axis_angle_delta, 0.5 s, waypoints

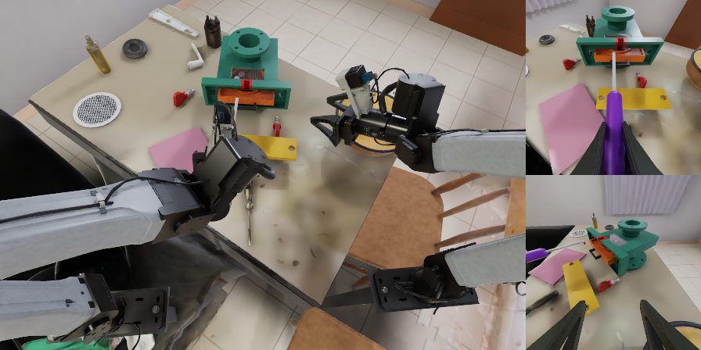R 367 -140 141, 62 71 -34, 75 -66 0, 72. L 275 72 133, 82 -12 -56, -14 -99 1, 21. Camera -26 46 605, 46 -7 -89, -8 -100 4

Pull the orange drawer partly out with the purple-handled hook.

right position: 0.0 0.0 0.0; rotation: 0.48 -0.52 0.71 0.1; gripper: 7.2
left position: -0.1 7.5 -0.7; rotation: 0.24 0.10 0.96 1.7; gripper: 0.0
